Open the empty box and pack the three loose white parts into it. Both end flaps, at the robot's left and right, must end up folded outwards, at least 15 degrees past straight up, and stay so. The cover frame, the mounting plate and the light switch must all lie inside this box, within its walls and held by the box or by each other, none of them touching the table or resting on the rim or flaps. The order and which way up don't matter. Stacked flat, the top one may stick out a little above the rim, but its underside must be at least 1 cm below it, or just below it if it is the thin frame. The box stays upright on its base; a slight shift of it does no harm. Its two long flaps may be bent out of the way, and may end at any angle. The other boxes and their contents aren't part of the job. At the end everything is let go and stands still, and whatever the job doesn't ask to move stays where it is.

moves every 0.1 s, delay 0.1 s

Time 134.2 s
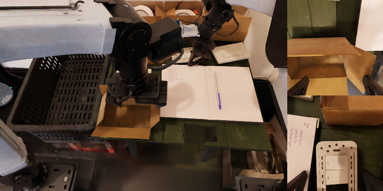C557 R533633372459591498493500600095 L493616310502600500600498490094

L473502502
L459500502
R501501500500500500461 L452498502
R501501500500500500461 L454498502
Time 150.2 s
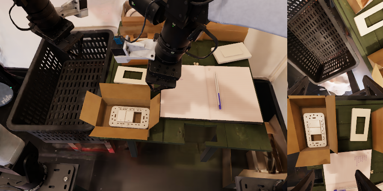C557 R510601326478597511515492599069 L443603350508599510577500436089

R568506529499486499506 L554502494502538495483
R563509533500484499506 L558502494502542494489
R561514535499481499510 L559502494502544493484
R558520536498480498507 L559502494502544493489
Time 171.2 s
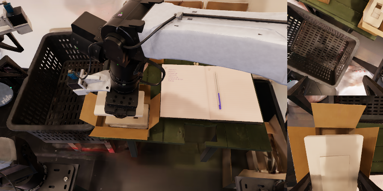C557 R481610311480598508506493600072 L420595333539590518539502408094

R499506502 L506493498500500495500
R501506501 L506493498500500495500
R501506500 L506493498500500495500
R502507500 L506493498500500495500
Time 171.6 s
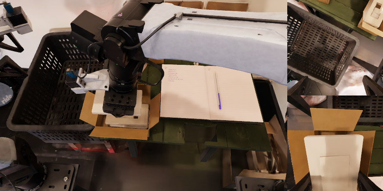C557 R480610311479597509506493600072 L420595333539590518539502408094

R502507500 L506492498501500495500
R502506500 L505494498500500496500
R502506499 L504496498500500497500
R501506499 L503497499
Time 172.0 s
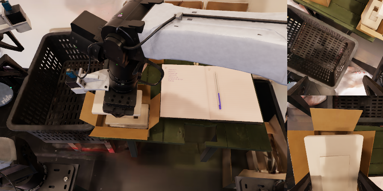C557 R480610311479597509506493600072 L421594332541589518539501408094

R502506499 L503497499
R502506500 L502497499
R502506500 L502497499
R502506500 L502497499
R502506500 L502497499
R502506500 L502497499
R501505499 L501498500
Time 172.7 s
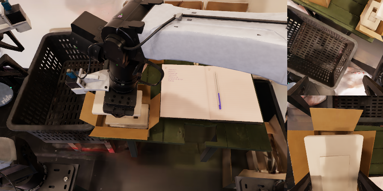C557 R480611311479597508506493600072 L421593332542589518539500408094

R500502500
hold
hold
hold
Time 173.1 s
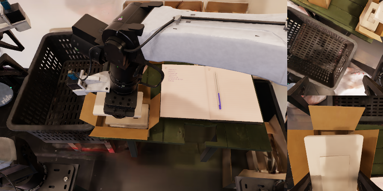C557 R480612311479597508507493600072 L421593332543589518539500408094

hold
R501511501500501500490
R501519501
R502524502500502500490
R499520502
R497515504
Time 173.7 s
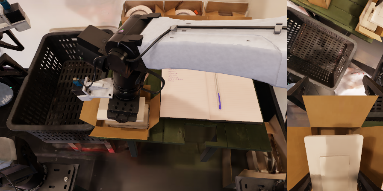C557 R482618310481598507508494600072 L421593332543589518539500408094

R496511505
R497507504
R498507504
R499509503
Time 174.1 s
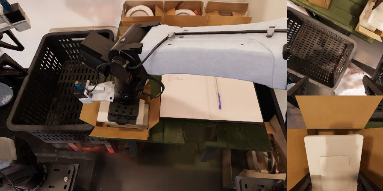C557 R481621311479597508508493599072 L421593332543589518539500408094

R500511502
R500513502
R500512502
R500510502
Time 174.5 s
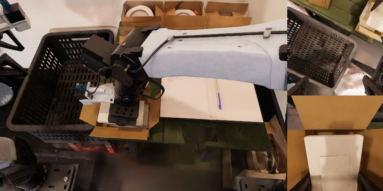C557 R481623311478597509508493599072 L421593332543589518539500408094

R500508502
R501507502
R501506502
R502506501
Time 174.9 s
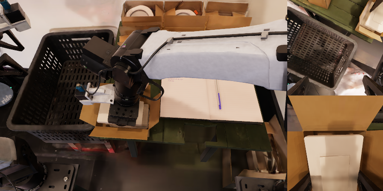C557 R480624311478597509509493599072 L421593332543589518539500408094

R502504501
R502504501
R502504501
R502504501
R502503501
R502503501
R502503501
R502503501
R502503501
R501503501
R501502501
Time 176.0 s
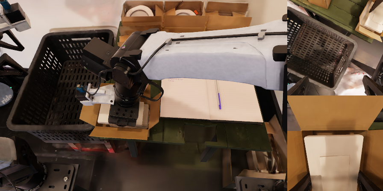C557 R481625311479597509509493599072 L421593332543589518539500408094

hold
hold
hold
hold
R500499500500500499514
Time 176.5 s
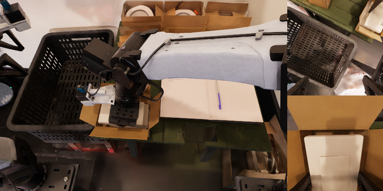C557 R481625311479597509509493599072 L421593332543589518539500408094

R500499500500500499505
R500498499
R500498499500500500495
R499490498
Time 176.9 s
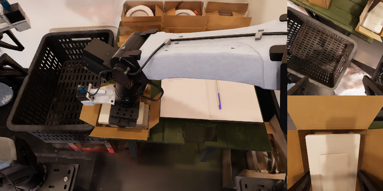C557 R481625312479597509509493599077 L421593332543589518539500408094

R499482497
R499458496
R498436494
R509427497501501502500
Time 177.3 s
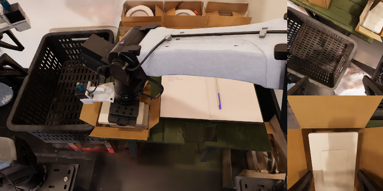C557 R480618312479597509510493599077 L421593332543589518539500408094

R525430498500502502500
R553448502498503503506
R571460510498504506506
R580469515498505508509
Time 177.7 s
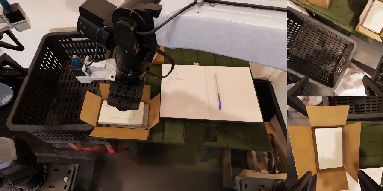C557 R491602315476597511516493599082 L421593332543589518539500408094

R576474516498503510505
R567477513499500512511
R564479512499499512509
R553481508499497512505
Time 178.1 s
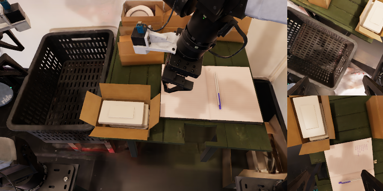C557 R519596323471595512528496596094 L421593332543589518539500408094

R543482505500495511500
R527487497499493509500
R516490492499493507500
R505492489499493505500
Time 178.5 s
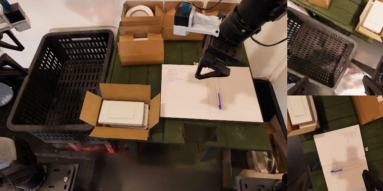C557 R532593328464592513531499595094 L421593332543589518539500408094

R499492489500493504500
R497493489500494503500
R497493490500496503500
R497493491500496503500
